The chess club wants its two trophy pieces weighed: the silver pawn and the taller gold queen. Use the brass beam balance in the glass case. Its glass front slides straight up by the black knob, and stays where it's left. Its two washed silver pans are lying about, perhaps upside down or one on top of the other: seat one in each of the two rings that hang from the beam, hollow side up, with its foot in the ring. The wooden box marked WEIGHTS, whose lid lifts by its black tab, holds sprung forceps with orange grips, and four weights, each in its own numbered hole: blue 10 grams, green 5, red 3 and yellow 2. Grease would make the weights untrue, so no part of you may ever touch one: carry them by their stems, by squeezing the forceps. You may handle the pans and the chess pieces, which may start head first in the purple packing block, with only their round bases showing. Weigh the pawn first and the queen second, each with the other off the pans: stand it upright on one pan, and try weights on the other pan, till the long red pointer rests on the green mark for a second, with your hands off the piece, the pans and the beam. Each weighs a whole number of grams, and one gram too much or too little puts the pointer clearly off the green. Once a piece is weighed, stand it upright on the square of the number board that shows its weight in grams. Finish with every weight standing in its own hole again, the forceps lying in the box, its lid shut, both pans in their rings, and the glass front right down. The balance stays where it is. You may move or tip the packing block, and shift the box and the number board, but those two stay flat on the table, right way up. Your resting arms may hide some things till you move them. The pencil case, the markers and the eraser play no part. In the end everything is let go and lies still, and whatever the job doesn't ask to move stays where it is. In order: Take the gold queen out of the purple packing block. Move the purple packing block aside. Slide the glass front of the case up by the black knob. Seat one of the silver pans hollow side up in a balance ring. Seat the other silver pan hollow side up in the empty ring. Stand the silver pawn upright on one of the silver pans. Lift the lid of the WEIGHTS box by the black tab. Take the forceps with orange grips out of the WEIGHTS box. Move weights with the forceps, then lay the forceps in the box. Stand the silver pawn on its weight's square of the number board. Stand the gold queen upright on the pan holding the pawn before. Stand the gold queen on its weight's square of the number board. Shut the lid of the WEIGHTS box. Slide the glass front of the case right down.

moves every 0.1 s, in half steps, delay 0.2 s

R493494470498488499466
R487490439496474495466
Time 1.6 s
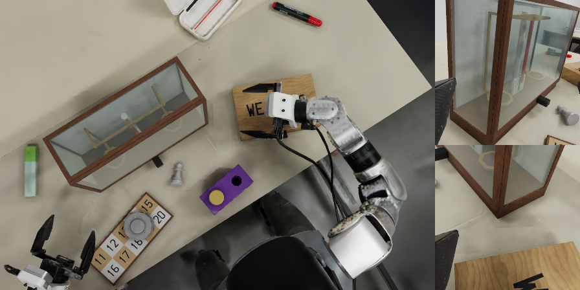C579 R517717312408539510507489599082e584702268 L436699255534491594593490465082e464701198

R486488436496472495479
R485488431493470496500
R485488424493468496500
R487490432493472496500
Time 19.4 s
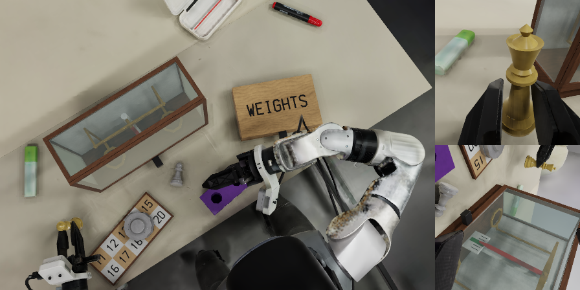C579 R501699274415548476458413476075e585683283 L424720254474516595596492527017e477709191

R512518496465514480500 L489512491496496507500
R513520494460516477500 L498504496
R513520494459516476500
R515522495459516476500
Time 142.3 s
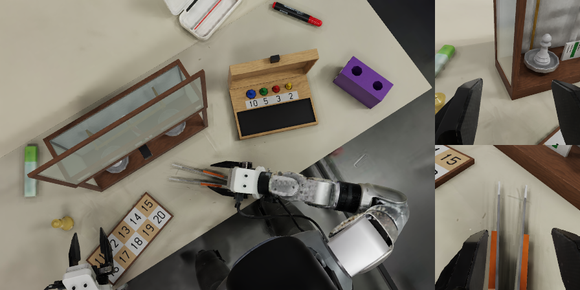C579 R500728279409538517516493599041e586705261 L441706251480522596598499521046e478690170

R506498494
R504498491
R504498491
R504498491
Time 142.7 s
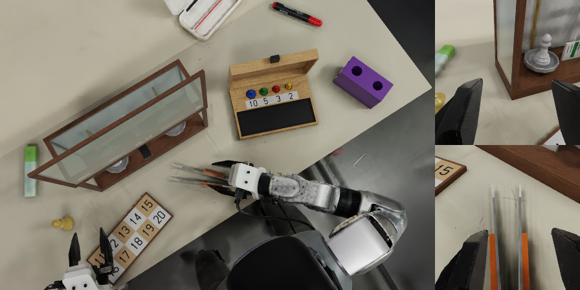C579 R500728279409536520522500598041e585706257 L441706251480522596598499521046e478690170

R503496492
R500498496
hold
hold
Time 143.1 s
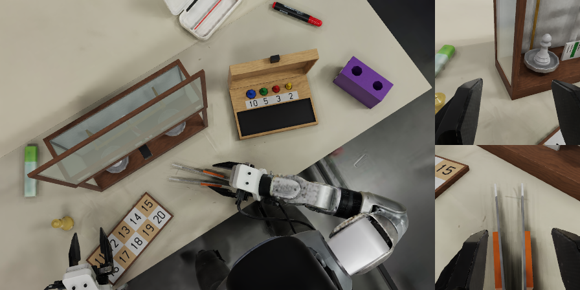C579 R500728278409536520522501598041e586706256 L441706251480522596598499521046e478690170

hold
R498516499
R497528498500498500500
R497532498
R497530498500496500500
R497526498
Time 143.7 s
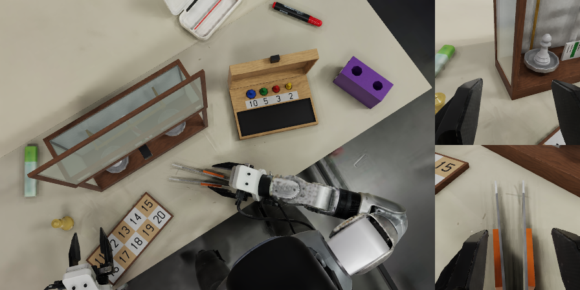C579 R500731278409536520521501598041e585707256 L441706251480522596598499521046e478690170

R496524500
R494518498
R496516500
R497516498
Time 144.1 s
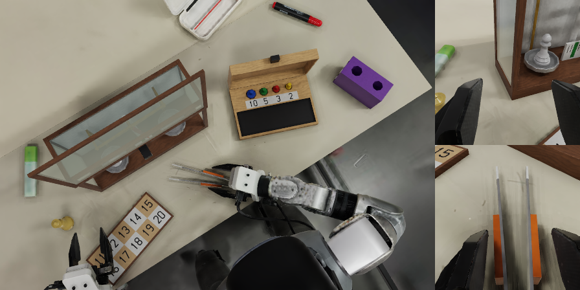C579 R500735278409536519520501598041e585707255 L441706251480522596598499521046e478690170

R497516501
R496512500
R496506500
R498506499
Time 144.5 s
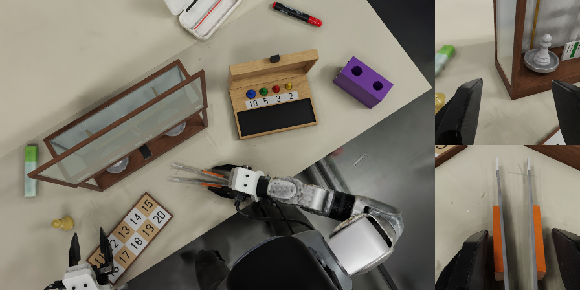C579 R500737278408535519520501598041e584708255 L441706251480522596598499521046e478690170

R499506497
R499506497499500497482
R499506497499500497482
R501506498499500497489
